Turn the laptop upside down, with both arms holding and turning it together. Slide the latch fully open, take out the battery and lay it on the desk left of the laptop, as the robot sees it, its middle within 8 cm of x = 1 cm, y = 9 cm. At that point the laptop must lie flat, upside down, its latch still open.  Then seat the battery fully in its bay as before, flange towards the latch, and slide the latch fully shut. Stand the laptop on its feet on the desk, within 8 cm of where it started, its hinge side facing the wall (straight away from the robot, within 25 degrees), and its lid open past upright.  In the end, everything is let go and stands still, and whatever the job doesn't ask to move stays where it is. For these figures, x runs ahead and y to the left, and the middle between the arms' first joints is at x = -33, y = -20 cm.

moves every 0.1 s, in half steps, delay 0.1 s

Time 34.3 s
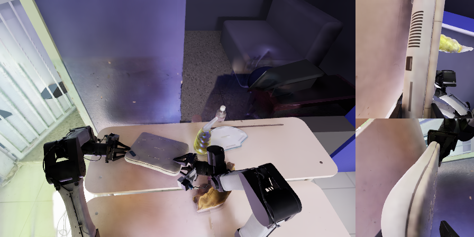C547 R499685353409529530481408534054 L448686370595530512525408530031

R478508516504502494500 L497494503510502504500
R479508518505502496500 L497496503510502504500
R481508517507502495500 L497496503510502504500
R486506517507504495500 L497496503510502504500
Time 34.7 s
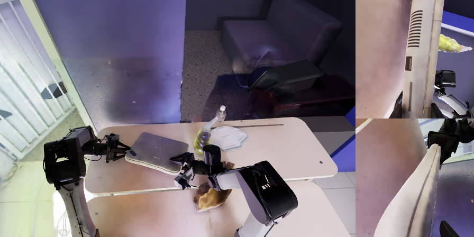C547 R495686354409529528481408535054 L448686369595529512525408530031

R495508513506504493494 L497496503509502505500
R500510511506504493494 L497496503509502505500
R503512507508504494488 L496498502509502505506
R507512506508502494488 L496500502508500503500
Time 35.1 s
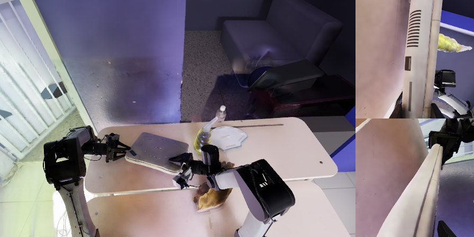C547 R495687354409530529481409536045 L448685370595530513525408529030

R507510506508502494488 L496502502506500504500
R507508506508502494488 L496502502506500504500
R506510504510502493494 L496502502
R504512505510502493494 L496502502
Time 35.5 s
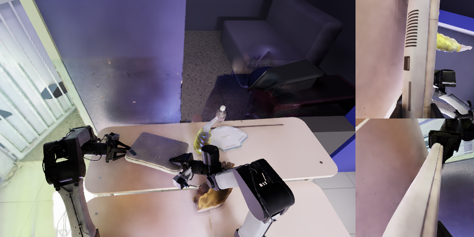C547 R495686354409529529482409537042 L448685370595530513525407528030

R504512505509502492494 L496502502
R506512504509502492504 L496502502
R505510502509502492500
R505510502509502492500
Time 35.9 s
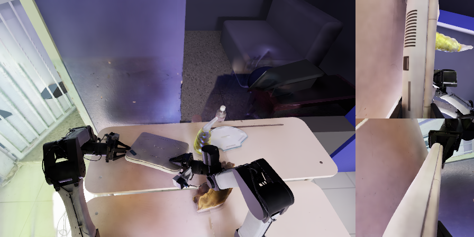C547 R495687354409529529482408536042 L448685370594531513526407526030

R505510502508502492500
R504510500507500495500
R504508498505500496500
R501508497
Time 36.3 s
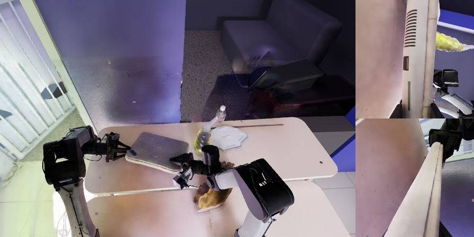C547 R495687355409529531481408533042 L449686370594531513527407525030

R501508497
R500508496
R500506496
R500506496 L501496502
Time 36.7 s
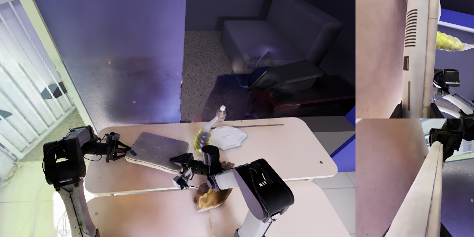C547 R496687355410530531481407532042 L449686369594532512528407525030

R500506496 L501496502
R500506496 L501496502
R500504496 L501494502
R501504497 L501494502
R501504497 L501494502
R501504497 L501494502
R501504497 L501496502
R501504497 L501496502
R501504497 L501496502
R501504497 L501498502497500497514
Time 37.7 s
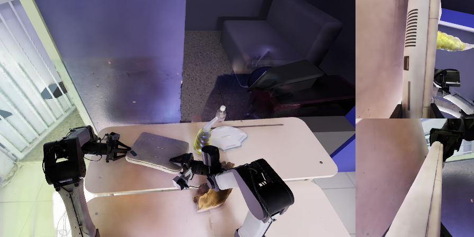C547 R496687355410530531480407532042 L449686369594532512528407525030

R501504497 L499500503497500497506
L499504503499500498535
R500502500494502501500 L496510502499500498530
R501500502492502501500 L507516497500500500519
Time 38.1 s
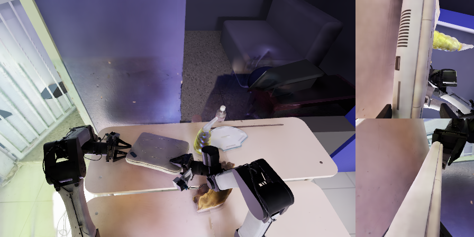C547 R496688354410531530477407529042 L449683370595529513525407526070

R500496504491504504500 L517526488
R500496504491504504500 L526528485
R500496504493504503500 L528530484
R500496504493504503500 L530532485494504502500
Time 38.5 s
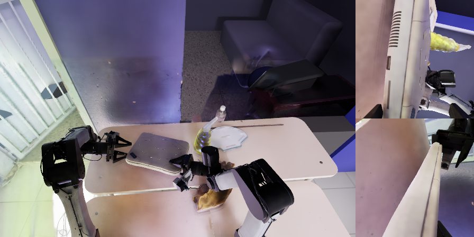C547 R496688354410531530478407530042 L449683370594530516526406523071

R500496504494502502500 L536534482492504501500
R500496504 L542534480491506499500
R500496504 L545534479491508499500
R498494505 L549534477488508498500
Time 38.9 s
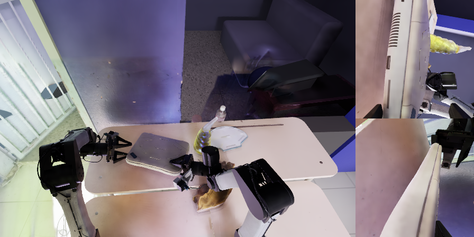C547 R496688354409531529479408532042 L450683370593531519527406522071

R498496505 L547532478488510498494
R498496505 L545530479488510498494
R498496505 L540526481488510498488
R498498505 L539524479488510498488
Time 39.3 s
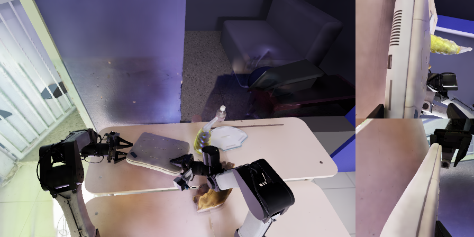C547 R496688354409530529480408534042 L451684370593532519527407523063

R497500503 L539522479490510498488
R497500503506500498500 L539520479490510496488
R497502503507500497500 L541518478490510496488
R497502503507500497500 L541516478491510493488
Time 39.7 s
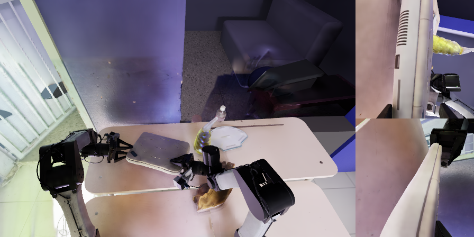C547 R496687354409530530481409536042 L450685369592534519529407523046

R497504503509498496500 L542514480490510491488
R497504503509498496500 L542510480490510491488
R496504502509498496500 L543508479491510489488
R496506502509498496500 L544506481490508487488
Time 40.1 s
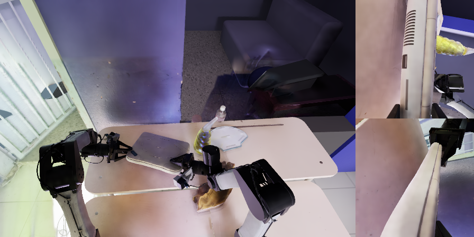C547 R496687354409530530482409537042 L450686369591536518532408523031

R496506502508498494500 L544504481490508487488
R496506502510498493500 L544504481490508487494
R496506502510498493500 L544504481490508487494
R496506502508498494500 L544504481490508487494
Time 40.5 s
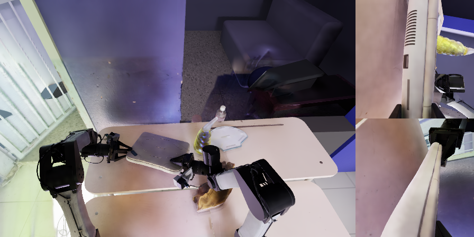C547 R496687354409530530482409537042 L450686369591536518532408523031

R496506502508498494500 L544504481490508487504
R496506500508498494500 L500500500500500500500
R496506502508498494500
R496506502510498493500
R497506499508498494500
R497506499509498496500 L504500498
R499506498509498496500 L506500499
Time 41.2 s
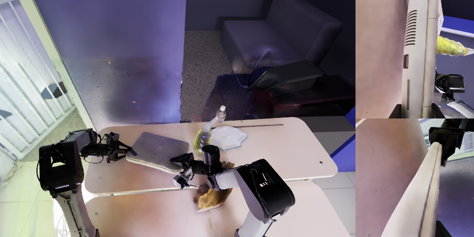C547 R496687355409530530482409536042 L450686369591536519532408524031

R499506498509498496500 L506500499
R501500502504498505500 L507494501494502496500
R502492504497500512500 L508488503487500495500
R501484506492500521500 L509482507482500493500
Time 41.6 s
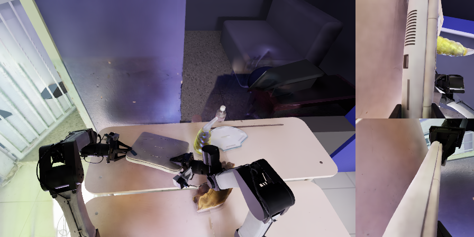C547 R495687356409529531483408535042 L449685370591538518533409525031

R502478506488500527500 L512478508477500488500
R504472505484502533500 L515478509473498483500
R506468504479502537500 L518480506466496477500
R507466501475500539500 L519484505463496474500
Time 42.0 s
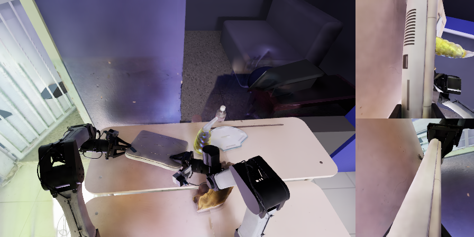C547 R495685358409522534492407536040 L449682371590540516534411529031

R508466499473498540504 L519482505462496473500
R509466496472498540500 L519482505462494473500
R508464494472496540504 L521480504461494471500
R509472490475494533504 L519486505469494472500
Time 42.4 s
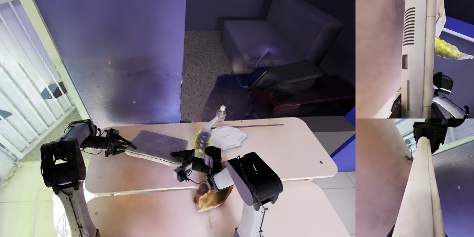C547 R495681361408509537508410542033 L450679372591539512532414540031

R509480485478492525504 L517492504474494474500
R507486482482490519500 L517496504479494476500
R507488480485490515500 L516498502482494477500
R507490480486490513504 L515500504483494477500
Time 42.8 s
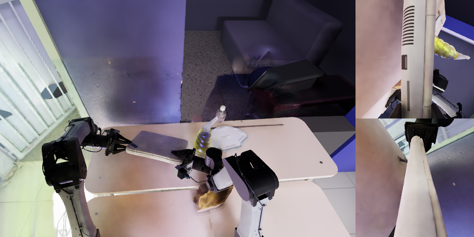C547 R496680362408506538512411544032 L450678372592538511531415542031

R507490480486488513500 L515502504483494477500
R504492479488488512500 L513502505485494480500
R501494478489488509500 L510504504489494485500
R498494479490488507500 L508504503493496490500
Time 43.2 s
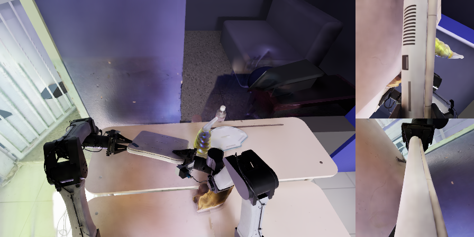C547 R497679362408504538515412545032 L451677373594532511524415547031

R493496479490488507500 L503506503495498493500
R492496482489490505500 L501508502496498495500
R490498482491490504500 L501506502
R490498482493490503500 L499506503
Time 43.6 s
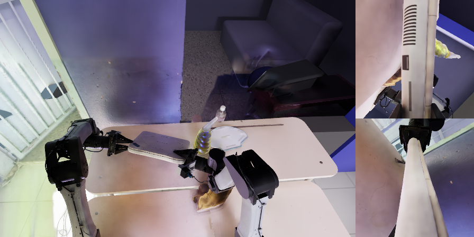C547 R498679361407503537516413547032 L452677373595530510521415549031

R490500482494490502500 L499504503
R491500484496492502500 L499504503
R489500485496492502500 L499504503
R489500485496492502500 L499504503
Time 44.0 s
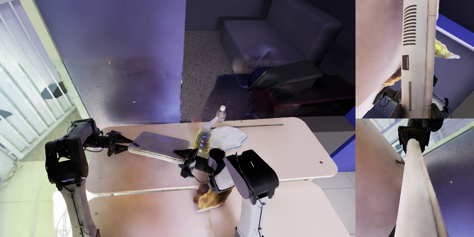C547 R498678361407503537517414548032 L452677373595530510521416550031

R489502485497492499500 L499504503
R489502485497492499500 L499504503
R489502485497492499500 L499504503
R489502485497492499500 L499504503
R490502487497492499500 L498504501
R490502487497492499500 L498504501
R490502487497492499500 L498504501
R489502485497492499500 L498506501503500501514
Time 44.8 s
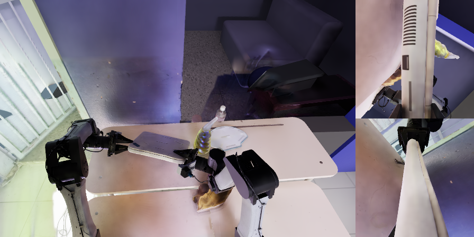C547 R498678361407503537517414548032 L452677373595529511520416550031

R490502487497492499500 L497508499
R489502485497492499500 L498512496504502505532
R490502487497492499500 L496522491506504508523
R493502488497492499500 L504528485506506515512
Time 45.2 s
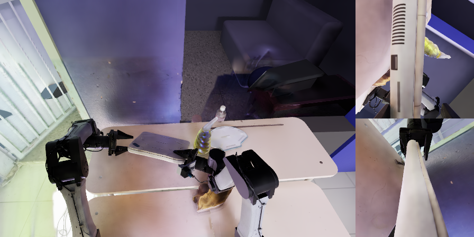C547 R497678360406503535516415550032 L454675374597520514510416554066

R498500494 L507534482509508520500
L512532482513510525500
L508526483520512531500
R502498506 L495524489523510534500
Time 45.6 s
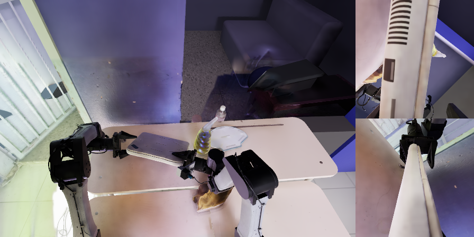C547 R496679359406504533514415550032 L458676372598516512506419558066

R502498506 L492526491523508534500
R502498506 L496526491523508534500
R502498506 L501526491523508534500
R502498506 L495526493523508534500
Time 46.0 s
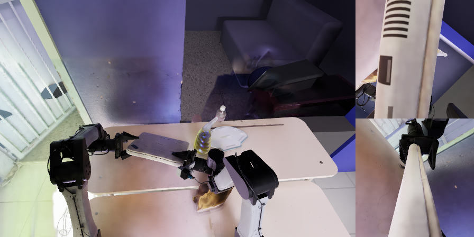C547 R496679359406504533514415550032 L461675371598516512506419558066

R502498506 L487526499523508534494
R502498506 L479524502525506533494
R502498504 L480522504525506533488
R503498503 L480518504525506533488
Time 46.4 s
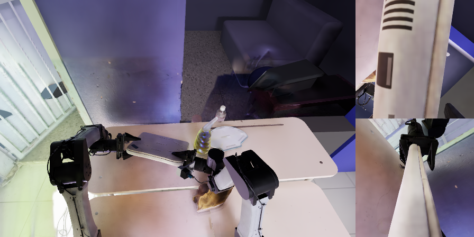C547 R496679359406504533514415551032 L462676370598517511508420559058

L481516506526506530488
L481512506528506529488
L482510508527504528488
L480508509528504525488
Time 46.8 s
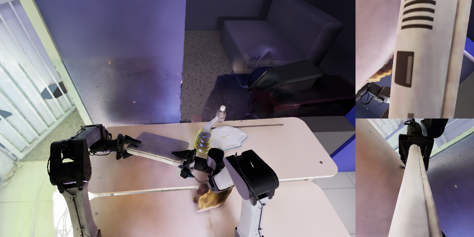C547 R496678359406504533515416552032 L462677370597521510511421560040

L481506510530504524488
L481504510530504524488
L481502510529504522488
L483502512523502518488
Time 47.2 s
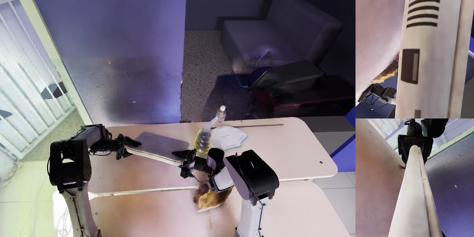C547 R496678359406504533515416552032 L462678370597524509515418555033

L486502508515502515488
L485502506512500512494
L485502506507500510494
L487502505506500508494
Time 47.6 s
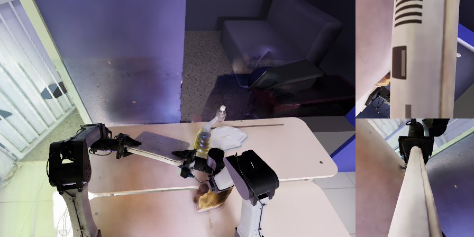C547 R496678359406503533515416552032 L462678370596526509518416551032

L486502504503498507504
R503502501 L486502504503498507500
R503504501 L488502503502498506500
R503504501 L488502503502498506500
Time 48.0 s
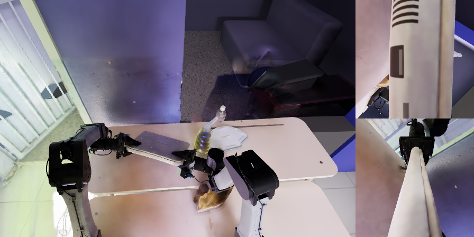C547 R496678359405503532515416552032 L462678370596527509519416550032

R503502501 L488502503502498506500
R503502501 L488502503502498506500
R503504501 L488502503
R503504501 L488504503
R503504501 L489502505
R498488501496498502500 L481488497494492507500
R492472501488494503500 L476472489486488508500
R482452499474486505500 L466450477473480509500
R476436499466480506500 L459432470465474509500
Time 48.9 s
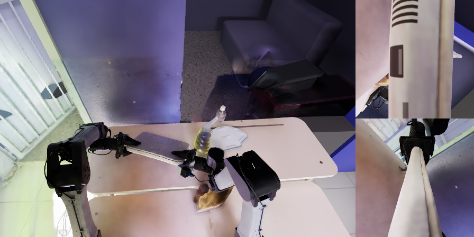C547 R495676358405504530515420558032 L461675369595531510520420556032

R470428502462478508500 L457424466461470506500
R471424504462478508500 L462422466462470503500
R475430508462480508500 L470428469464472496500
R478438509461482506500 L474436470465472493500
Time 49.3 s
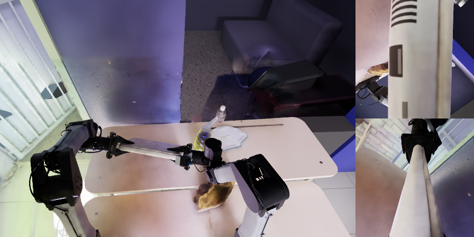C547 R490667357401506516509436576032 L455666362590540515515437576032

R480448509459486506500 L477446473463472490500
R481450510458488505500 L479450472464472487500
R482452514458488505500 L483450475464472483500
R482452519460490504500 L484450478465470480500
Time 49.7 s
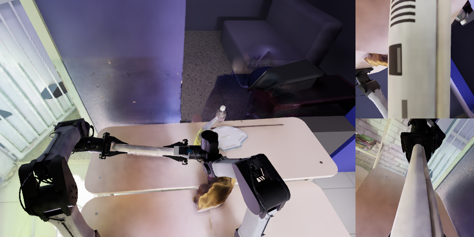C547 R486663355400506502499458591032 L450662356586547517505459591032

R485454522460492502500 L488454481466466477500
R486458523459494500500 L490458482467462473500
R487462525456500499500 L492462486466462471500
R487464530455504497500 L493464494467462468500
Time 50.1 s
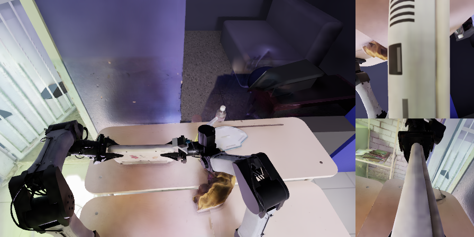C547 R484661354401507492491479597032 L449659350584550520490477597032

R487466531455512495500 L492468506466464467500
R485468532452518494500 L489472511463466464500
R485472537451524493500 L490478517459470461500
R484474539449528492500 L489480524458470457500
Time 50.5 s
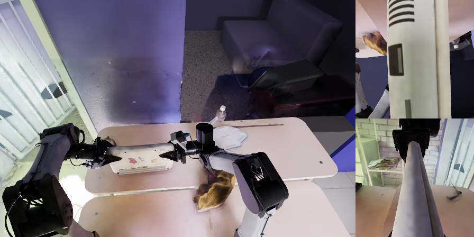C547 R484661352401507488488499599032 L448658347583551520481492598032

R487480545449532492500 L491488534454470454500
R489488550446538490500 L490496543454468452500
R490504554443540489500 L493512549451468451500
R490516554443542488500 L495524550451468451504
